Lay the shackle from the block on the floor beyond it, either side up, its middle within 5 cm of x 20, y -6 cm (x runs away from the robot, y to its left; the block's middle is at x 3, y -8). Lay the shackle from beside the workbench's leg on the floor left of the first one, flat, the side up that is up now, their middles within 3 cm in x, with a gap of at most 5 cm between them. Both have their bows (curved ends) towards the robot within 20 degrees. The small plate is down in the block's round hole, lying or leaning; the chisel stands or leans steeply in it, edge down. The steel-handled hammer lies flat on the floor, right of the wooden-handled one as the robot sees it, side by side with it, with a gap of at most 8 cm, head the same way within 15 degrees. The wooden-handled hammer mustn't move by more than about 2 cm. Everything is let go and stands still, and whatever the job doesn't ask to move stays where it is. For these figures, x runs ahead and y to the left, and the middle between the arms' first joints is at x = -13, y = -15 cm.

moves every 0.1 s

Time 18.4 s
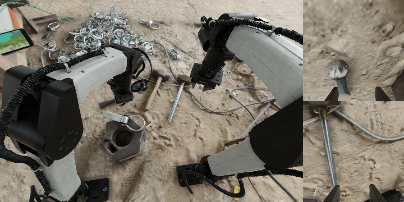C562 R555604319509600500592491462037 L472627315477597494541504409047

L491498511
L491497513
L490497515
L491495516
L492495515
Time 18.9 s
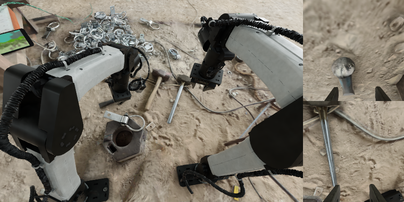C562 R555604319509600500592491462037 L470628316477597493540503408047

L492496515
L494496513
L496497511
L498496509
L498496509
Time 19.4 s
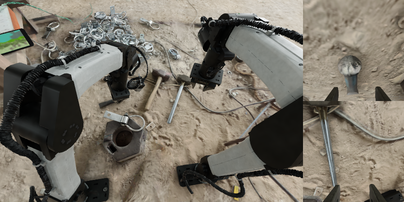C562 R555604319509600500592491462037 L468627318477597493540503408047

L498496509
L498497509
L498498507
L498499504
L500500503
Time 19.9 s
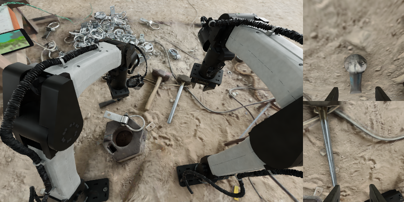C562 R555604319509600500592491462037 L468626320477597494540504409047

L500500502
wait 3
L500509501500498500500
L499518501500496500500
L499524501500497500500
L500526501501497500500
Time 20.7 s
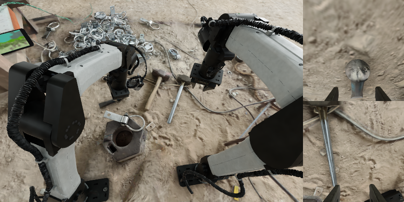C562 R555604319509600500592491462037 L467630320477597493541503409047

L500522500
L501517502502497500500
L502514502502498499500
L501514501
L501512499
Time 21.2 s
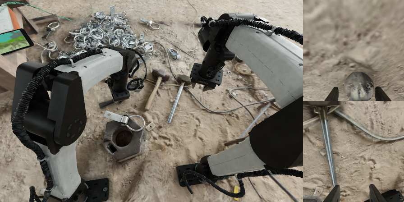C562 R555604319509600500592491462037 L467634320477597494541504409047

L500510499
L501508499501498500460
L500508499500498500460
L500508498500498500481
L500508499501498500489
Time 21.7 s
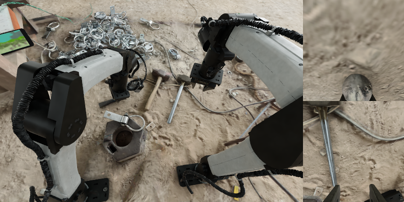C562 R555604319509600500592491462037 L467634321477597494541504409019

L500508499501498500489
L500508499501498500489
L500498499
L500488499
L500474499
L500460499
L500461499
L500468498
L499478493
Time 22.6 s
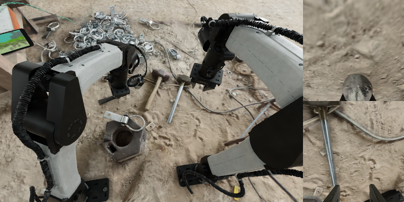C562 R555604319509600500592491462037 L468629322477597494542504409019

L498480493
L499480496
L500480497
L500481498
L500484499
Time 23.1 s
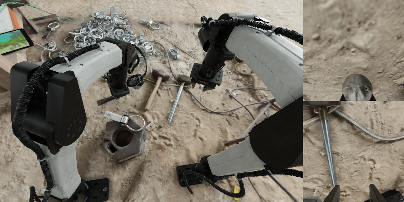C562 R555604319509600500592491462037 L467628320477597492543503410019

L501487499
L501491501
L501495502
hold
L501502501
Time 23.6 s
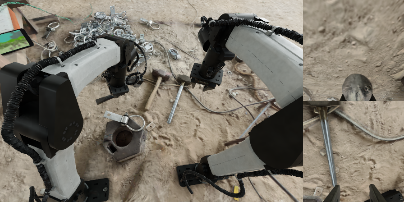C562 R555604319509600500592491462037 L467624320477597494543504410019

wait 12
R490500496500492501505 L492497494504499493490
R479501491501483501505 L485492487507498487490
R471501487502477502507 L478486481511497481490
R465498485504472504505 L478480484514496478490
R465492487507472505507 L483482488516498476490
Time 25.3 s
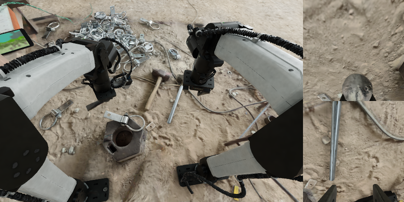C562 R547607314510600498598490483047 L457619312491600502550506414019

R465490488507472506500 L487487489516499475490
R463492488506471507506 L489490489515501474490
R461494488505471508500 L490488490516501474490
R461495486505471508507 L491486491517502473490
R461494486505471508505 L492484492519502473490
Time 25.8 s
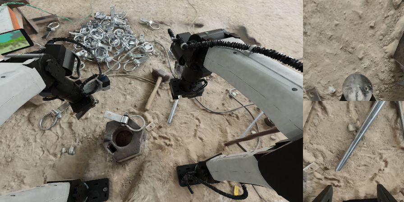C562 R535608309506600503598493518057 L447614303516597517559504419019

R460493486505471508507 L492483491519502473490
R460493486505471509500 L492482491520503473490
R460494486505471509507 L493481491520503473490
R461494485504471509500 L493480491521504473490
R460493485504471509506 L494479489521504473490
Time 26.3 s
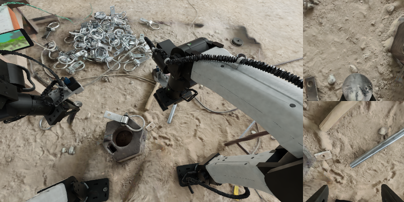C562 R522608303501600506586496551068 L436609297537585536566503425019

R460493485504471509500 L495478487521505472490
R460494484504471509507 L497477483521505471490
R460494484503471509505 L499476482521504470490
R460494484503471510507 L506482489516505475490
R459494484502471510505 L513486498512505481490
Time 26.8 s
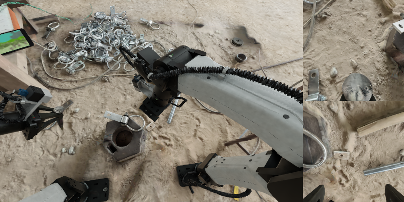C562 R510609297494600507563498578078 L428604289553569550568500427019

R458495483502471509507 L516487504510505486490
R457496483502470509500 L514488506508503488490
R457499484501470509506 L511490506507501489490
R458499487501472509500 L510491506506501489490
R465497491501478508500 L509492505505500490490
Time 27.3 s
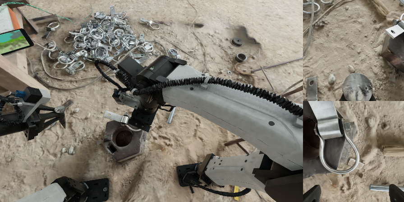C562 R499611290489599505533499594087 L430603290558563551565501424019

R471500495501485508500 L507493504504500492490
R476502497501490508500 L505493504503499494490
R479505498501493508500 L504495503502499496490
R482508496500495507500 L502498501
R485509495498495506500
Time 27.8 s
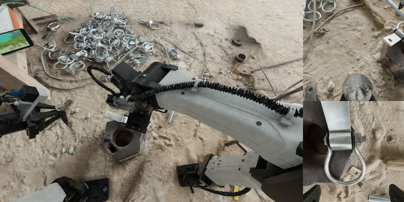C562 R495614290486599506525498597087 L431601291562558553565500424019

R485508495498496505500
R485507495498496505500
R486508494498496505500
R486507494498496505500
R487504495499496505500
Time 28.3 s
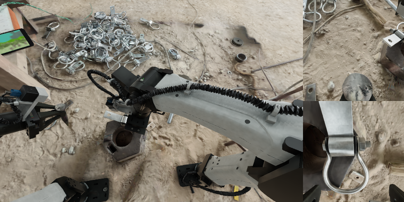C562 R494617290486599505523498597087 L431601291562558553565500424019

R487501495499497505500
R489500495498497505500
R490499495498497505500
R490500495498497505500
R490499495498497504500
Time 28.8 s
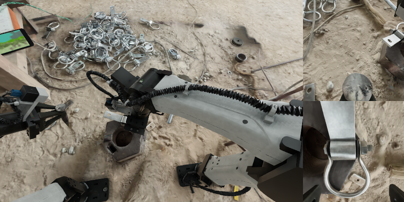C562 R492618289484599505522499597087 L432601291562558553566499425019

R492499496498498504500
R494499497499498503500
R496499499
R498499499
hold
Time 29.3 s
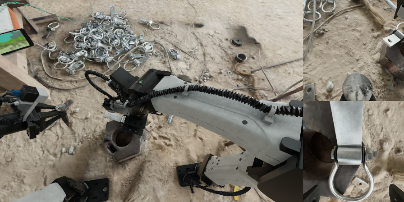C562 R490617289481598503520501598087 L432601291562558553566499425019

hold
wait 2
R503506498
R505512496
R505515496
R501510499
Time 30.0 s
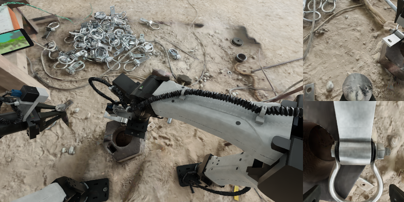C562 R492622287483599502520502598087 L432601291562558553566499425019

R497504503502500502500
R496502503502500502500
R497503503
R499505501
R500505501
R500505501
R499505501
R500505501
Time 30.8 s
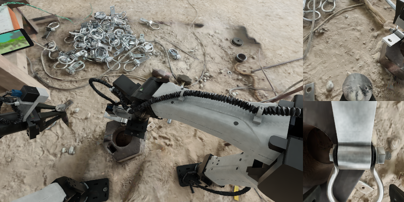C562 R492623287482598503520501598087 L432601291562558553566499425019

R500505501501500501465
R500505501501500501465
R501504505503501500481
R501504507504501499486
R501504506503501499486
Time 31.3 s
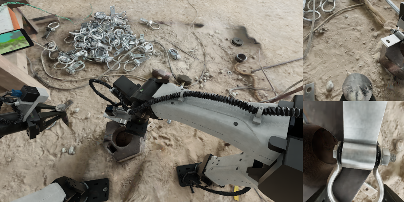C562 R491623285480598500519504598067 L432601291562558553566499425019

R501504507503501499486
R501494507504501499490
R501484507504501499490
R501471507503501499490
R501457507504501500490
R499460507504501501490
R501471505504501501490
R504480503503501500490
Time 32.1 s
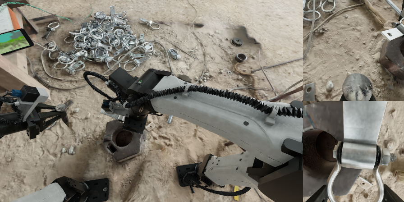C562 R490617287481598501519503598067 L432601291562558553566499425019

R504482503503501500490
R502482505504501501490
R500481506504501502490
R499483506504501502490
R499487504503501502490
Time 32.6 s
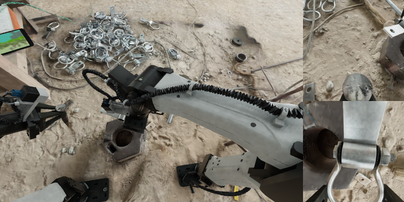C562 R491613287481598502519502598067 L432601291562558553566499425019

R500493503
R501498501
hold
hold
hold
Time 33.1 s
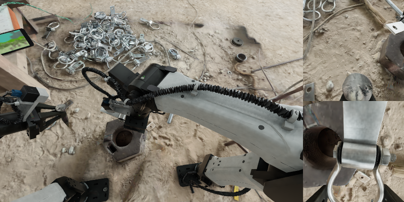C562 R492612287482598502519501598067 L432601291562558553566499425019

hold
R493499508501508502490
R487497515501516503490
R482496520501522504490
R479499524501525504490
R478505525500527503490
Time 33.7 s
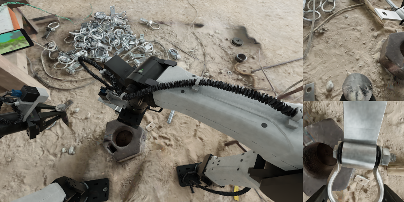C562 R488608291479597508537501593067 L432601291562558553566499425019

R478507526500528502490
R476507527501529503490
R475506529502529504490
R476511529502530504490
R476515528503529504490
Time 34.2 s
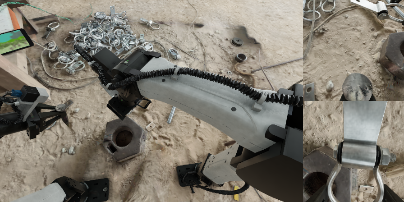C562 R481608299480597514565502576067 L432601291562558553566499425019

R477521527503529504490
R478524525503529505490
R478527523504529505490
R478528522504529505490
R479531520505529505490
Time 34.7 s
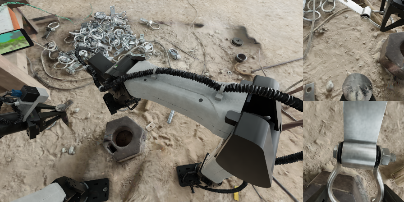C562 R477615305483596521586504550067 L432601291562558553566499425019

R481533519505529505490
R484535518505525505490
R488537515505521503490
R492536512504516502490
R496537508503511500490
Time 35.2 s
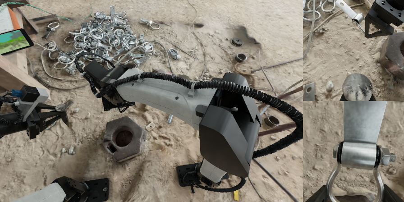C562 R472622310484595528596508528067 L432601291562558553566499425019

R498535505502506499490
R498533504502504498490
R499532504502503497490
R500531503502502497490
R501531502502502497490
